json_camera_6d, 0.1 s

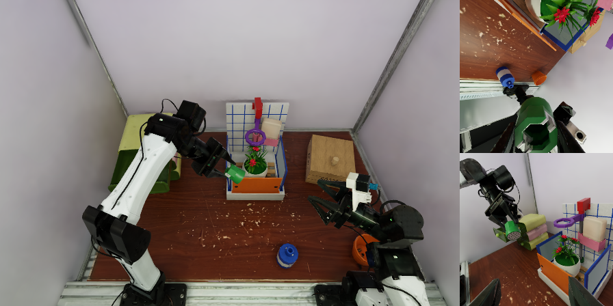R 237 103 637, -80 -48 36, 59 -50 63, 66. L -8 46 694, 70 46 55, 57 -82 -5, 40. Camera 883, -1 -63 -78
{"right": {"position": [0.237, 0.103, 0.637], "rotation": [0.124, -0.719, -0.684, 0.588, -0.501, 0.634], "gripper": 0.066}, "left": {"position": [-0.008, 0.046, 0.694], "rotation": [-0.426, -0.346, 0.836, 0.574, -0.818, -0.046], "gripper": 0.040}}

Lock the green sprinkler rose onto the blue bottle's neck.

{"right": {"position": [0.227, 0.108, 0.628], "rotation": [0.178, -0.701, -0.691, 0.544, -0.515, 0.663], "gripper": 0.067}, "left": {"position": [0.024, 0.051, 0.668], "rotation": [-0.377, -0.255, 0.890, 0.508, -0.861, -0.032], "gripper": 0.027}}
